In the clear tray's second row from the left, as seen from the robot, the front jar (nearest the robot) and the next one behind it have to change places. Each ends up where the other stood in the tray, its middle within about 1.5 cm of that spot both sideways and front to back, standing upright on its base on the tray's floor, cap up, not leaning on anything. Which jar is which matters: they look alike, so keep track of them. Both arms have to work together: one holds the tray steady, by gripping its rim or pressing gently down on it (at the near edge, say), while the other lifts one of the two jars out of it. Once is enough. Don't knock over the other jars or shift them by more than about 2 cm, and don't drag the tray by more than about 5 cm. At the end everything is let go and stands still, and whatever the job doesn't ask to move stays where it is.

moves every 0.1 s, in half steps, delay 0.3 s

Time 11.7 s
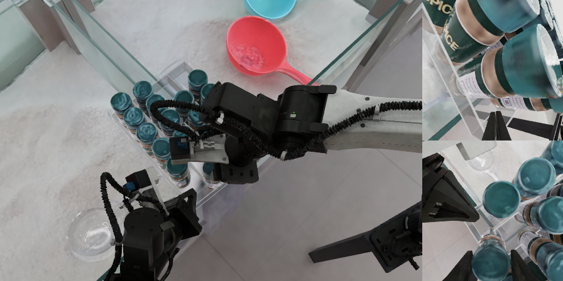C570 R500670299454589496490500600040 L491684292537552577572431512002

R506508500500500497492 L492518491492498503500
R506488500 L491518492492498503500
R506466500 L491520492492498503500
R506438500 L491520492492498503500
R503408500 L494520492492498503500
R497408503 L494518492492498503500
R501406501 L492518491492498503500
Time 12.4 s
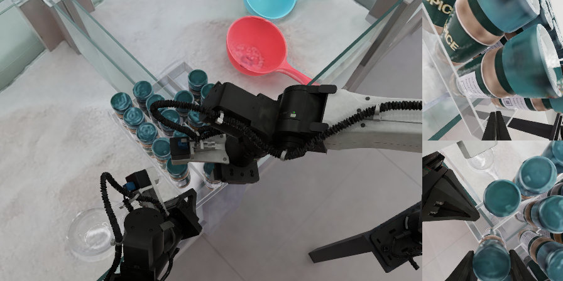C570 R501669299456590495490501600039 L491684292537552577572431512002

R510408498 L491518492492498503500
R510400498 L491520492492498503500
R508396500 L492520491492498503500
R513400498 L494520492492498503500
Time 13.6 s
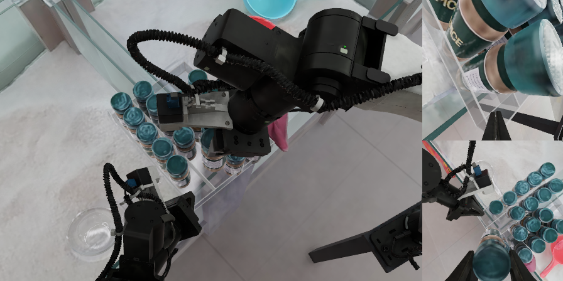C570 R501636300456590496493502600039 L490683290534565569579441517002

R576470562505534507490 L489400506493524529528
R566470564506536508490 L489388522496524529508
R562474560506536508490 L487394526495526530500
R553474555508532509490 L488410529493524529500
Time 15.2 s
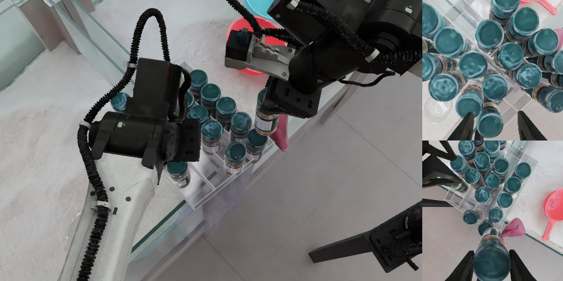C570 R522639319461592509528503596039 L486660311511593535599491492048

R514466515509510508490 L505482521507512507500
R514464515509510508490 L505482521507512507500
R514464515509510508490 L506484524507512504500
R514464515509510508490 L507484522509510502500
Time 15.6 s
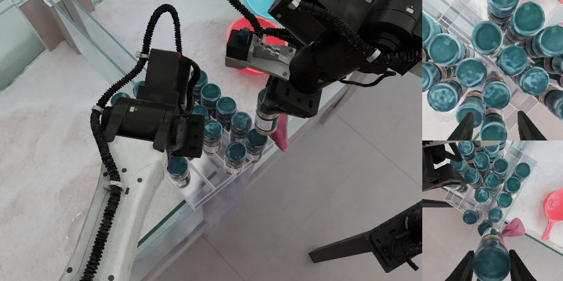C570 R522639319461591509528503596039 L486663312507595531599497488048

R514464515508510509490 L507480519510508501500
R514464515508510509490 L507476519511506499500
R512466513508510509490 L508474518510506498500
R509470511509508508490 L510474519510506498500
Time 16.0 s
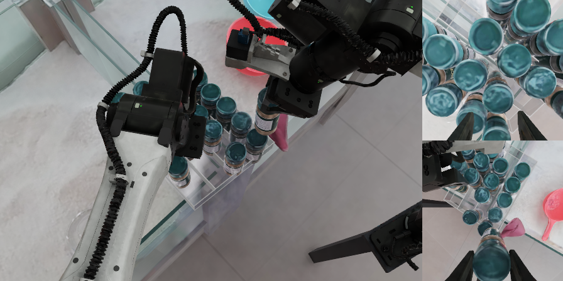C570 R522639319461591509529503596039 L486664312505595530599500485048

R509472511507508507490 L510474519510506498500
R508474509507506507490 L510474519510504498500
R508472509506506508490 L510472519511504497500
R506474508506506508490 L508472521511504497500
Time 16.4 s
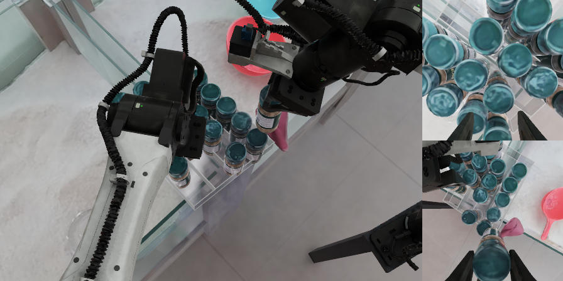C570 R523638320460591511530502595039 L486665312504595530599500484048

R506474508506506508490 L508472521511504497500
R506474508506506508490 L508472521511504497500
R506474508506506508490 L508472521511504497500
R508474509506506508490 L508472521511504497500
R506476508506506505490 L508474518510504495500
R503484508504504504490 L508482512507504495500
R500492508 L506490508505502497500
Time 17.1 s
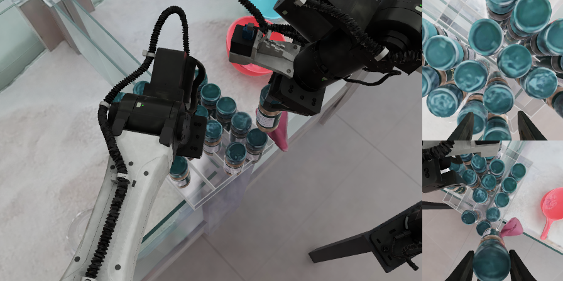C570 R523637320459590512531502595039 L486664313504595531599501484048

R499492507 L506494505
R499492507 L506494505
R499492507 L506494505
R499492507 L506494505
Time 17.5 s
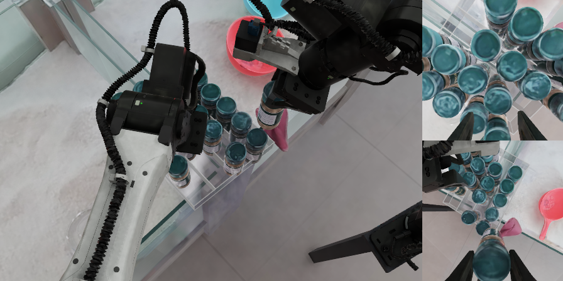C570 R524636320458590513532501595039 L486662314504594533599501483048

R499492507 L506494505
R499492507 L504494504
R499492504 L504494504
R497492503 L504494501
R497492503 L504496501
R497492503 L503496500
R497492503 L503496500
R496492502 L507494501
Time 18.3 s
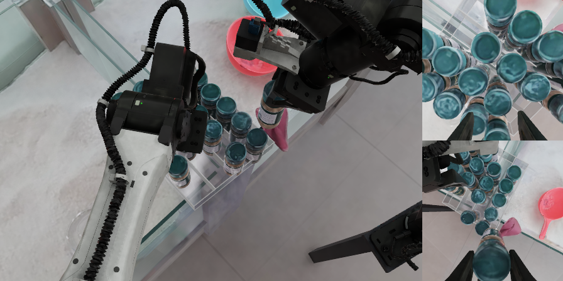C570 R524636320458590513532501595039 L486662315505594534599501483048

R496492502 L509494502501504499500
R497494500 L509504502499504499500
R497494500 L507514504496502499500
R497494500 L504524504493502499500
R497496500 L504528504493502499500
R497496500 L506526502493502499500
R497496500 L504522501493500499500
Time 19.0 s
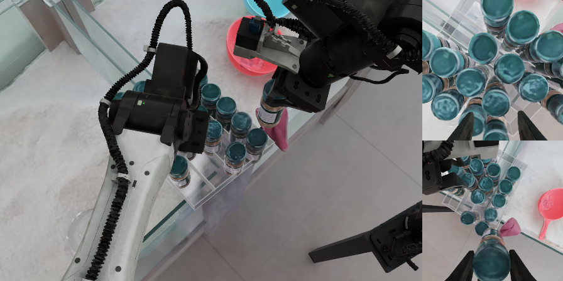C570 R524635320458590514532501595039 L487663315505594533598501482048

R497496500 L504516501
R497496500 L504518501
R497496500 L504516501496500499500
R497496500 L504516501
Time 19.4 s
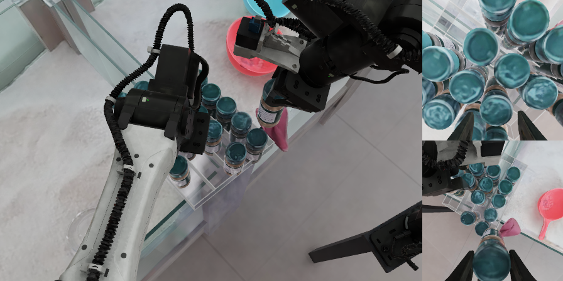C570 R524635320458590514532501595039 L487667315504596529598501482048

L504516501
L504512501
L504510501
L504510501
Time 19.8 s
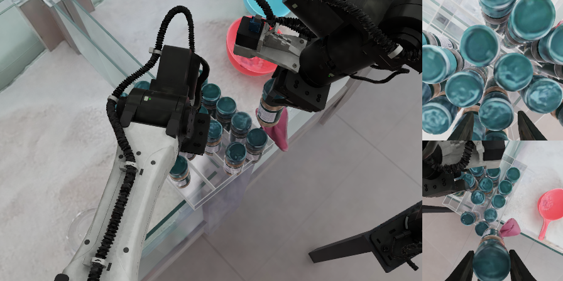C570 R524635321458589514532501595039 L487668315504596528598501482048

L504510501
L503510500
L503510500
L503510500
L503510500
L503510500
L503508500
L503506500
L501504499
hold
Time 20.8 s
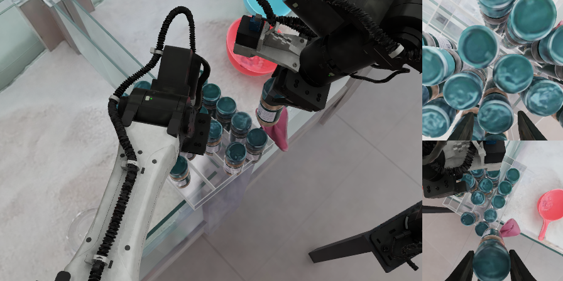C570 R524635321457589514532501595039 L487669315504596528598501482048

hold
L503502500499500499481
L501502499499500499481
L501500499499500499490
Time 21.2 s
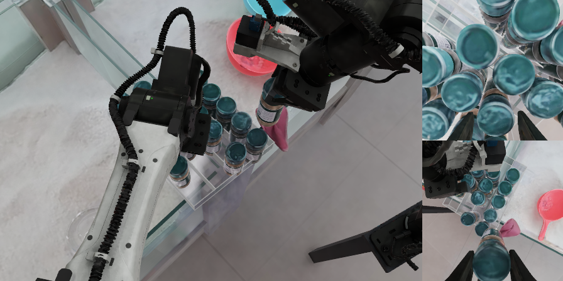C570 R524635321457589514532501595039 L487669315504596528598501482048

L501500499499500499491
L503500500499500499491
L503500500499500499491
L501486499
L503470497500498497490
L512462487
L521456473
L538462451
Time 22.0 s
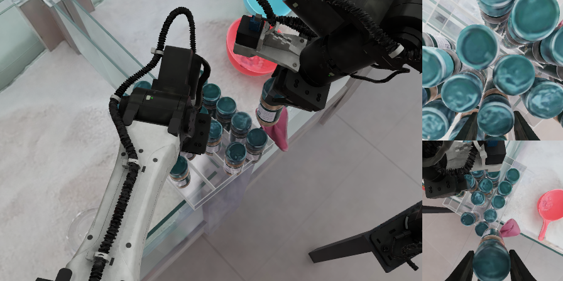C570 R524635321457589514532501595039 L487669316504596528598501482039

L549462436
L547464426
L537464431506492500490
L522466448508490500490
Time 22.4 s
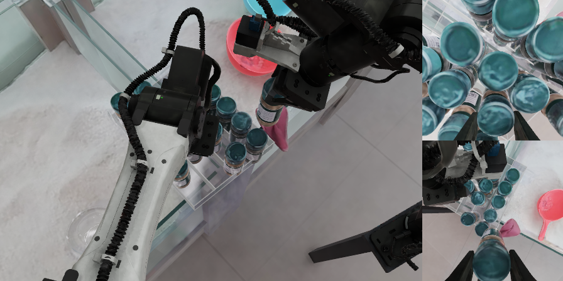C570 R524635321457589514532501595039 L493669312505597525598500480039

L511476464510490501490
L503482476510490501490
L498482485513490501490
L496482486510492501490
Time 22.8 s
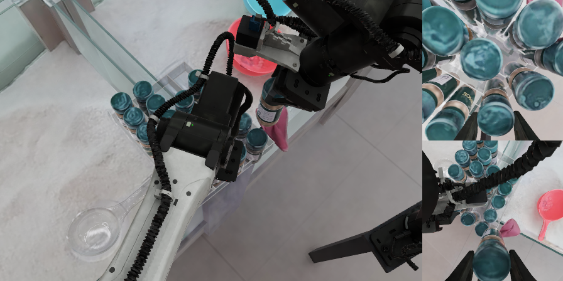C570 R524635321457589514532501595039 L501669301506597522598499479039

L495488488508492500490
L494492489507494501490
L492494488506494502490
L492500491504494501490
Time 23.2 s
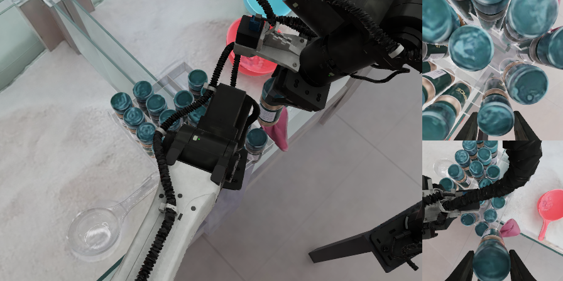C570 R524635321457589514532501595039 L502669300506597525598499480039

L492506491
L491506489
L489506488
L489506488
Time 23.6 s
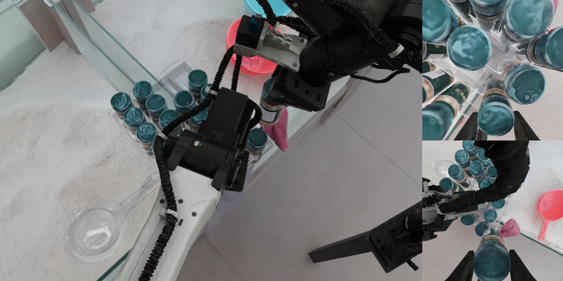C570 R524635321457589514532501595039 L503669300506596528598499481039

L489506488
L489506488
L488506487
L488506487
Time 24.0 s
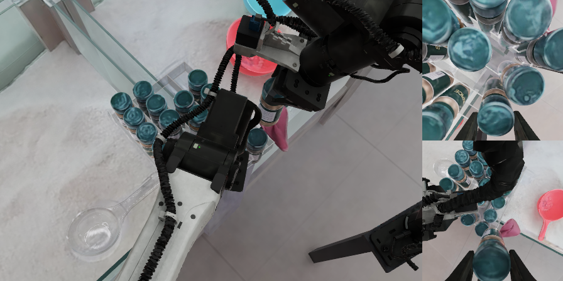C570 R524635321457589514532501595039 L503669300507596528598499481039

L488506487
L488506487497496503514
L488506487497496503513
L488504487497496503510
L490500491
L491498492
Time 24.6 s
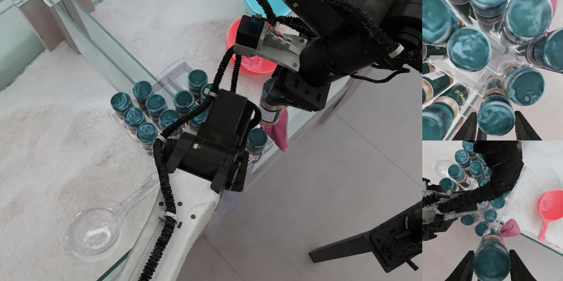C570 R524635321457589514532501595039 L503670300506596528598499481051

L490500491
L490484491
L490470491
L491442492
L491414492
R487502502 L476412470
R473502503 L457432440496496504500
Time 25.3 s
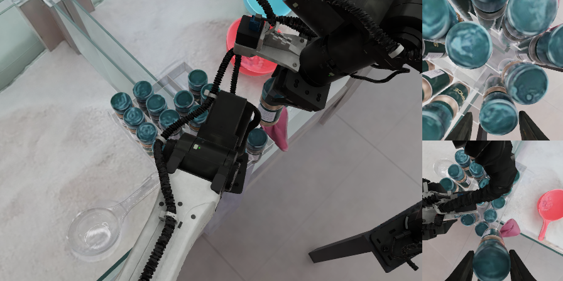C570 R524635321457589514532501595039 L502668299506596527598499481051

R469502505 L449452425493496505500
R455504500 L441454413496496504500
R443504495 L434462409
R433502494 L428472404
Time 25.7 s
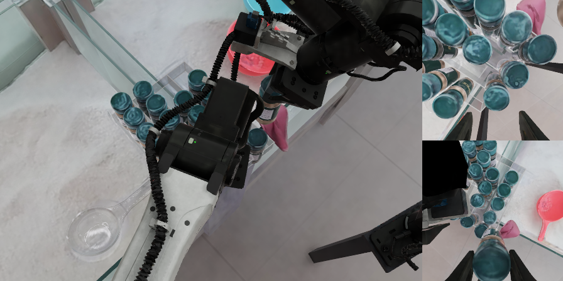C570 R521634322457589515533500594039 L501658297507596528598499481051

R452506494 L443478425
R447508490 L449480431
R438508485500502500490 L449486431
R427508480 L446490422
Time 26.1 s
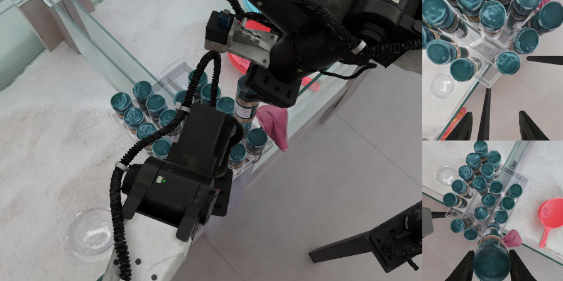C570 R511634322456589514532500595039 L494654286506596529599499483051

R428514476 L449486425
R435514480 L457486434
R448514480 L464490441
R472514483498504493490 L472496453
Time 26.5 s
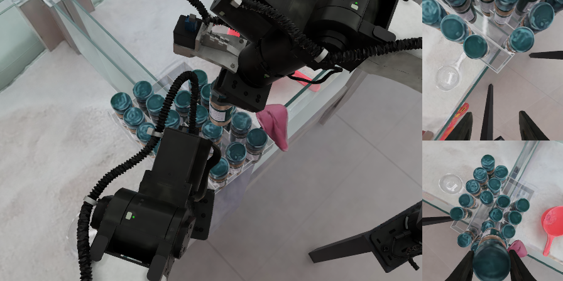C570 R500634320454588515531500595039 L487653278504596529599500484051

R482516484497504492490 L478496459
R489518485498502490490 L481498461
R488520484498502490490 L481496461
R489522482498500490490 L481496464
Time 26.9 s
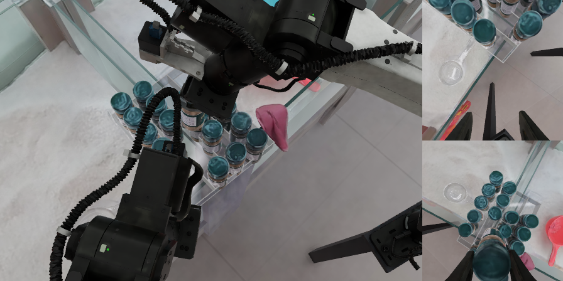C570 R491634318453587516532501595039 L484652274504595529599501483051

R495522485498500490490 L483494468
R496520486500500492490 L484496470
R495520488500500492490 L485496468
R494520486498500493490 L485498468
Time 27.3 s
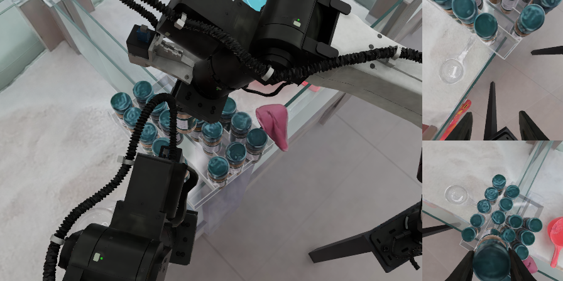C570 R488635316453587516533501595039 L483652272504596529599501483051

R495522488498500493490 L486496471
R498524490498500493490 L487496472
R500522492498500493490 L486496474
R501522493500500492490 L489496474
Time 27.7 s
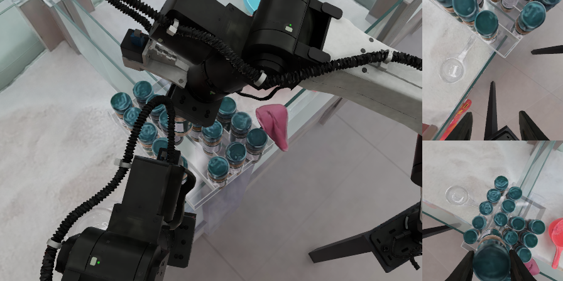C570 R486635315453587516533501594039 L483652271504596529598501483051

R501522493500500492490 L489496474
R501522493500500492490 L489496474
R501518493498500493490 L489496474
R502516494500500494490 L489496474
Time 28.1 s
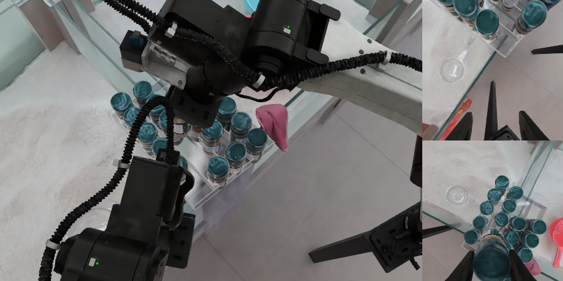C570 R486636315454587516533501594039 L482652271504596529598501483051

R502516494500498494490 L490496478
R502516494500498494490 L494500486
R502516494500498494490 L497502495
R502516494500498494490
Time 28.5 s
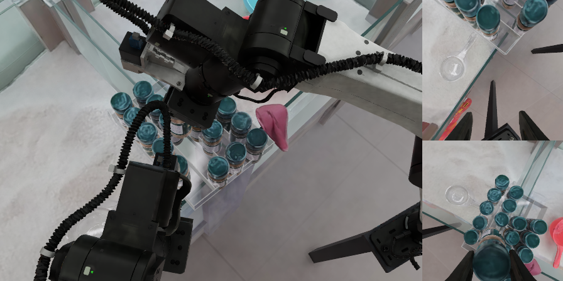C570 R486636315454587516533501594039 L481651269504596529599501483051

R502516494500498494490
R502516494500498494490
R502516494500498494490
R502514494
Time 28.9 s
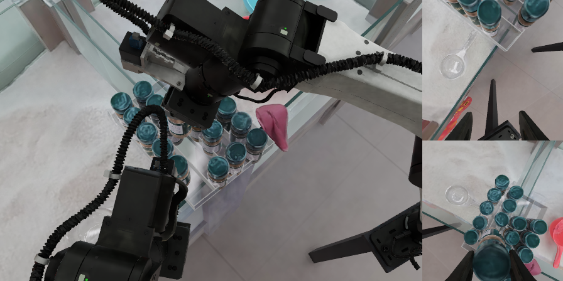C570 R486636315454587516533501594039 L481651268504596528598501483051

R503512497
R503508500
R501508501
R501506501
R501506501
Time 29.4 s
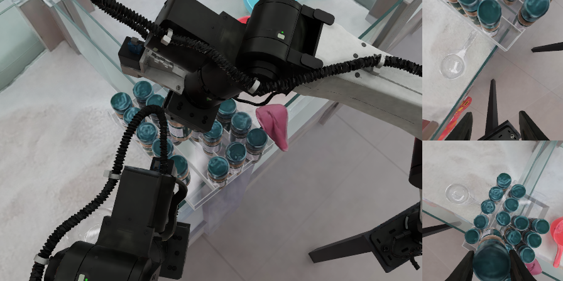C570 R486637314455588515533500594039 L481651268504596528599501483051

R501506501
R501506501
R501506501
R501506501
R501506501
R501506501
R501504501
R503502500
hold
R506518502
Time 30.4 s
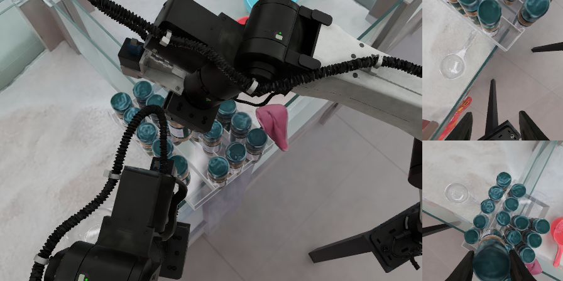C570 R486638314455588515533500594039 L481651268504596528599501483051

R507534504
R507552504
R503538505502502510490
R496522507507502519490
R491512510507502525490
R484490512509502526490
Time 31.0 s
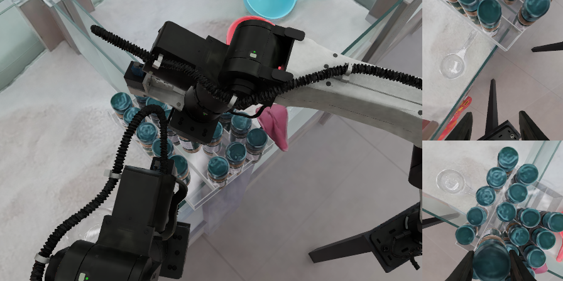C570 R489655313466593512533500594039 L481651268504596528599501483051

R482490514507502525490
R481490515508502524490
R488492513505502521490
R489488512507502519490
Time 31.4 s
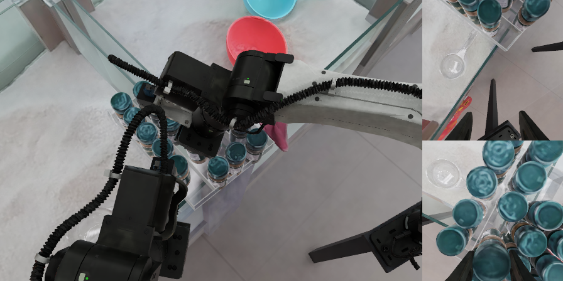C570 R490665313465593512533500594039 L481651268504596528599501483051

R488478513507500519490
R491480510504500517490
R496480510503500511490
R500486506502500510490
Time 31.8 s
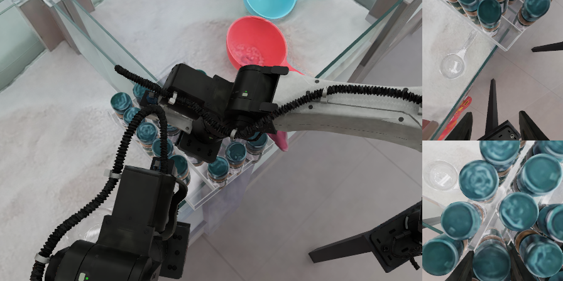C570 R489670313461591514533500594039 L481651268504596528599501483051

R504492504502500507490
R507498504
R509500502
R511506502
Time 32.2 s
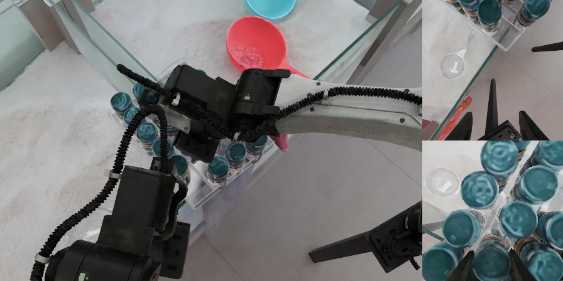C570 R487670314457589515533500594039 L481651268504596528599501483051

R513512501
R514514502
R516514501
R518514500497500495490
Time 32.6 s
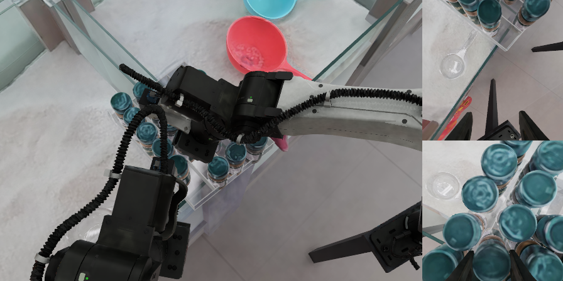C570 R486670314454587516533500594039 L481651268504596528599501483051

R520514499498500493490
R521514500497500492490
R520514499497500492490
R521514500497500492490
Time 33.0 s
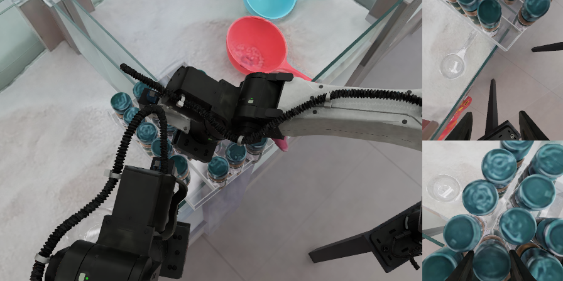C570 R486670314453587516533500594039 L481651268504596528599501483051

R520514499497500492490
R521514500497500492490
R520514499497500492490
R520514499497500492490
R520514499497500492490
R521514500497500492490
R521514500497500492490
R520514499497500492490
R520514499497500492490
R520514499497500492490
R520514499497500492490
R520514499497500492490
R520514499497500492490
R520514499497500492490
R517512499497500495490
R517512499497500495514
R517512499497500495508
R514510499497500495500
R506498502
R498490506
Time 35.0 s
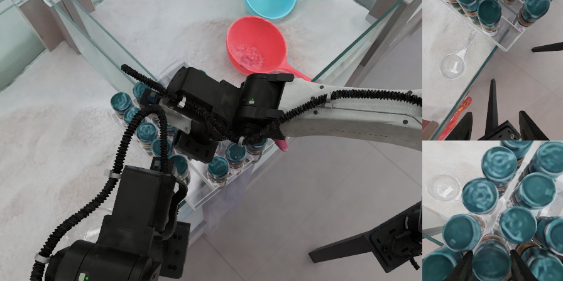C570 R488672314455588516532500595049 L481651268504596528599501483051

R492486506
R489486506
R489470506502502507500
R489454506502502507500
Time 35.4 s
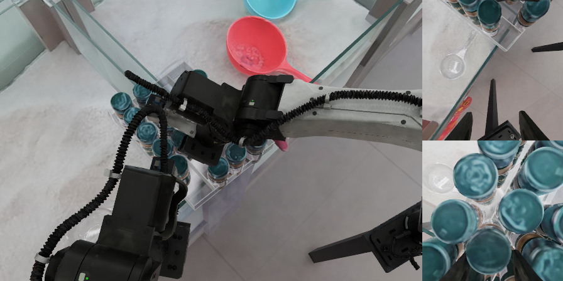C570 R490674314458590515533499595047 L481651268504596528599501483051

R486424506502502507500
R481392507502500510500
R495372503504500514500
R521376495502500513500
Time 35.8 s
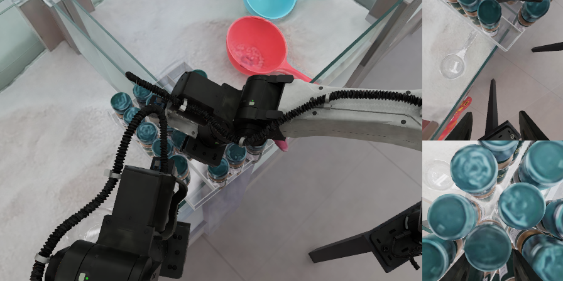C570 R492673313462591514533499595047 L481651268504596528599501483051

R545398486500500508500
R546400485502500510500
R533414490504502514500
R522436493502502513500
